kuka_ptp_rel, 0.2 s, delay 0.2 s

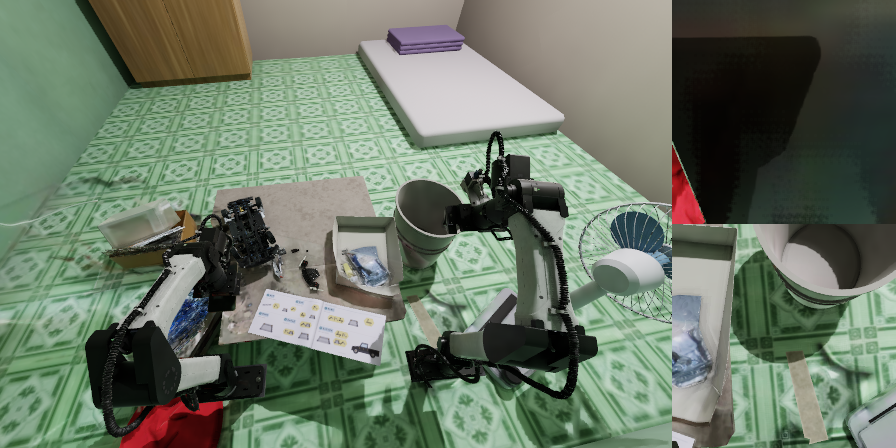R joints -13 77 97 -83 -7 -10, 276 -355 313, 47 2 -88, -2 -100 -3, 94. L joints -1 77 56 -66 -9 -4, 226 331 115, 7 15 -99, 5 -99 -15, 76. Camera -117 8 849, 62 -4 -79, -8 -100 -1

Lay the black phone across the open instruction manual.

L: PTP_REL {A1 -6.74, A2 2.21, A3 1.72, A4 0.36, A5 1.81, A6 3.55}
L: GRIP(35.5)
